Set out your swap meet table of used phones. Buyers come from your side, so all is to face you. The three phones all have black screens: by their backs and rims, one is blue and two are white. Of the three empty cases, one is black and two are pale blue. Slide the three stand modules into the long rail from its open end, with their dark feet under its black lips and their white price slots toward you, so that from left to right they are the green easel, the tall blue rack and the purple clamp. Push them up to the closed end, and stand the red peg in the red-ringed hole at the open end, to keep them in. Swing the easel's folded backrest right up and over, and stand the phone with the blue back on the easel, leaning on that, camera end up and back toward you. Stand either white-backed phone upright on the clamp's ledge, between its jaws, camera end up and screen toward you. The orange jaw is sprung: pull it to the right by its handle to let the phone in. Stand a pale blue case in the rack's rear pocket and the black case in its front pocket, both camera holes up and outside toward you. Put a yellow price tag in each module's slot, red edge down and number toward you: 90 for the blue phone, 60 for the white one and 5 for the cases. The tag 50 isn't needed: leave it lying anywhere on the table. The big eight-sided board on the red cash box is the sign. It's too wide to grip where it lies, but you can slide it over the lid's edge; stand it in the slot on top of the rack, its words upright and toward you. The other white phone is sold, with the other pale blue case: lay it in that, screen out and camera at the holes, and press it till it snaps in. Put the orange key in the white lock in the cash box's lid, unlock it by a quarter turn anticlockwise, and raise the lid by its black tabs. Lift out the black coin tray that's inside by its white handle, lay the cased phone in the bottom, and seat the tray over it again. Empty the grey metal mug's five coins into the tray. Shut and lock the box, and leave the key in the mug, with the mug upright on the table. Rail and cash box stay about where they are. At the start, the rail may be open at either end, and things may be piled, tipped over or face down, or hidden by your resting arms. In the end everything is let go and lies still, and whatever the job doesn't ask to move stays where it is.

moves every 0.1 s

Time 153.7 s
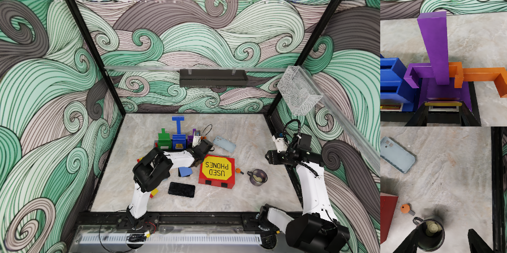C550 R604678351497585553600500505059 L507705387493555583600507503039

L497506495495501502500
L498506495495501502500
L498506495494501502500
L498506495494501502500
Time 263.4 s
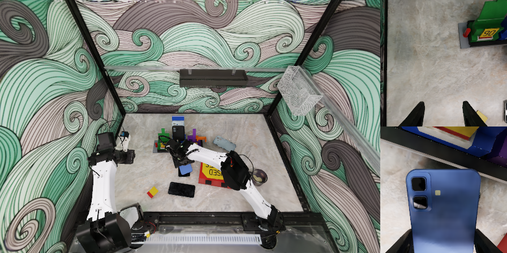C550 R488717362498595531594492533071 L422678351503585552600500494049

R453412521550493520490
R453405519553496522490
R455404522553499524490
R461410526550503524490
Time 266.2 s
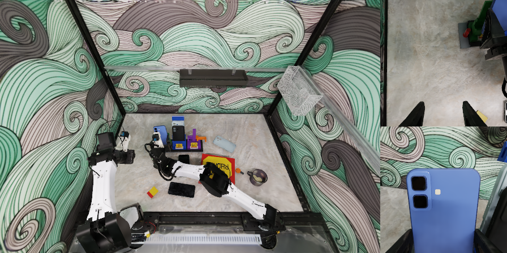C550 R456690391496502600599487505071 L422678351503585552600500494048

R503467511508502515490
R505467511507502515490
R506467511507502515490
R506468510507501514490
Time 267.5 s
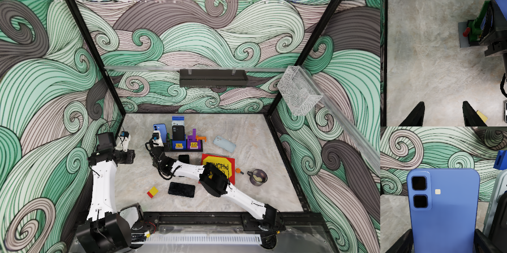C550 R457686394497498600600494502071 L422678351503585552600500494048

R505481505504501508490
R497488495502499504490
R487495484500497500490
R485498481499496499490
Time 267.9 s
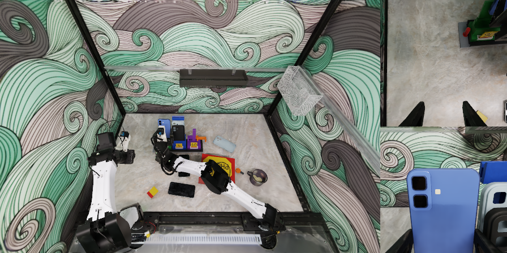C550 R460683398500495600600501500071 L422678351503585552600500494048

R489498486
R497498495
R503498502
R505498505
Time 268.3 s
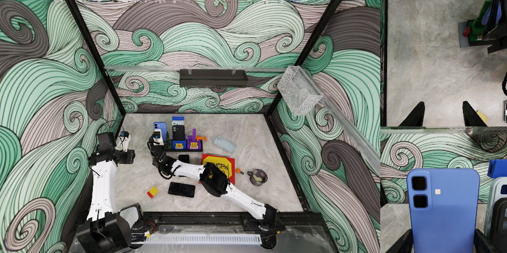C550 R456683393497495600600501503071 L422678351503585552600500494048

R506498505
R504497504
R502497501
R500497499
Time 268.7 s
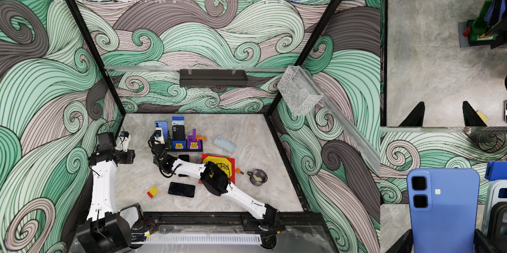C550 R457682395498496600600500502071 L422678351503585552600500494048

R499499498
R499501498
R499503499
R499503499
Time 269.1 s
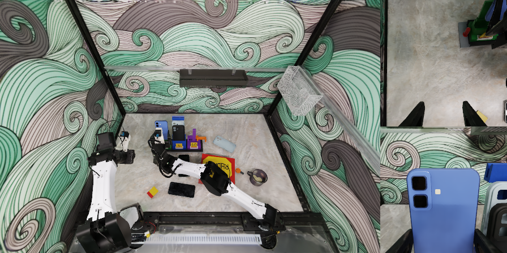C550 R457682395498496600600500502071 L422678351503585552600500494048

R499502499
R499501499
R499507502
R499513504499500499490
R499516506
R499520508498500500490
R499523510
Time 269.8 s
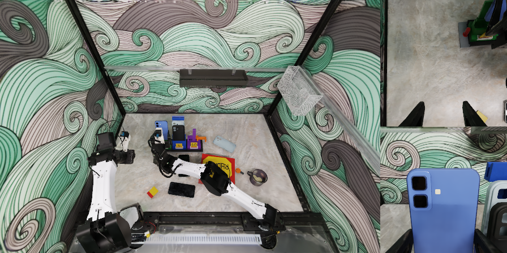C550 R457682395498496600600501502071 L422678351503585552600500494048

R500526512
R500529511
R500536510497501497490
R499540508496500497490
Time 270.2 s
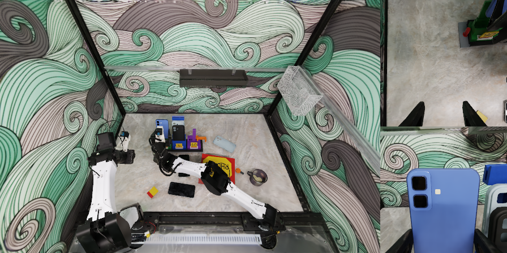C550 R458681396499496600600503501071 L422678351503585552600500494048

R498539506496500497490
R498537504496500497490
R498537503496500496490
R497536503497500496490
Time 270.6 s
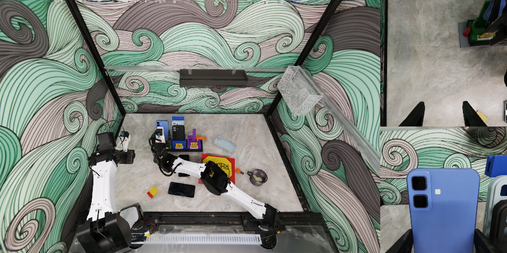C550 R458683396499498600600504501071 L422678351503585552600500494048

R498534503497500496490
R498533503498500496490
R498531503498500496490
R498530503498500496490
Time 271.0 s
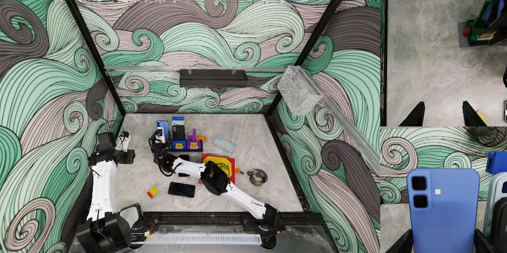C550 R458685397499499600600504501071 L422678351503585552600500494048

R497530503498500496490
R498528503498500496490
R499520502499500497490
R500508501
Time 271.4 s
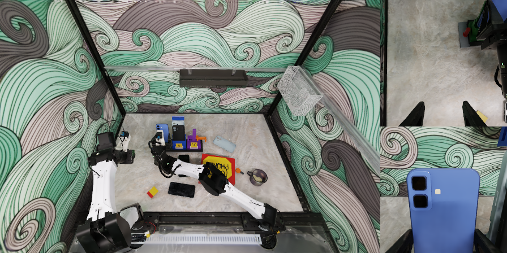C550 R457692397498500600600500502071 L422678351503585552600500494048

hold
hold
R500500501500500500514
R500500501500500500512
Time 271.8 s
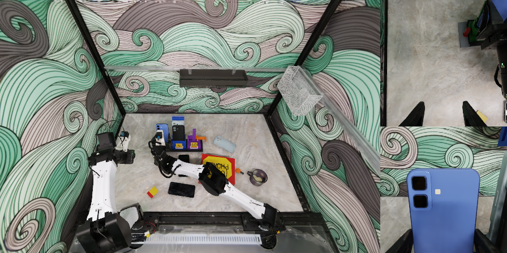C550 R457692397498500600600501502077 L422678351503585552600500494048

R500500501500500500511
R501503500
R501505500
R501506500
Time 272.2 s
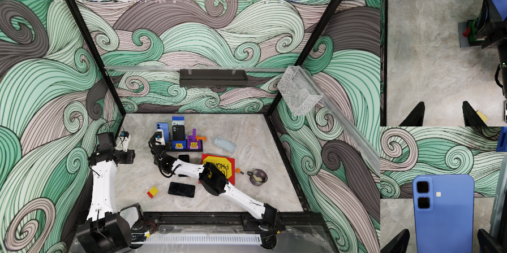C550 R457691397498499600600502502082 L422678351503585552600500494048

R501505500
R501505500
R501505500
R501505500
R501505500
R501504500
hold
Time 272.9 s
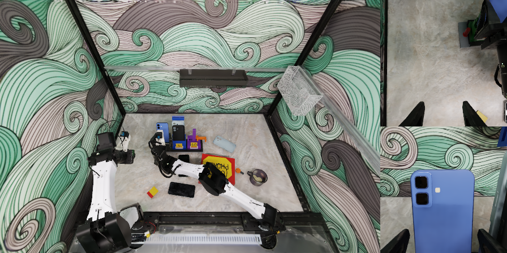C550 R457692397498500600600500502082 L422678351503585552600500494048

hold
hold
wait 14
R501491489501501503500
R502484477503502506500
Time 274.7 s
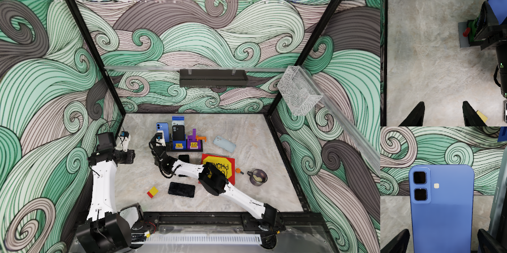C550 R458695397499501600600499501082 L422678351503585552600500494048

R505477471503501506500
R508459469504500508500
R512445469503497506500
R517441472502494503500
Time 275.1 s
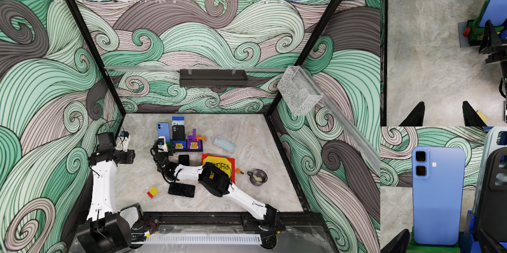C550 R462696388496503600600495504083 L422678351503585552600500494048

R522454479497486490500
R521471484492479478500
R528488488487473466495 L500500501500498500500
R534500490484469458495 L500500501500496499500
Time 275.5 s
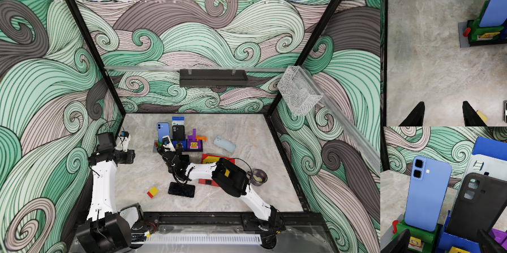C550 R472690382480516597594474524079 L422678351503585552600500495048

R540508488481467455495 L513507504497493497500
R540512485479465454500 L525514507495490494500
R539512480475462460500 L548526510491490492510
R540514474471460465500 L560536511488489491510
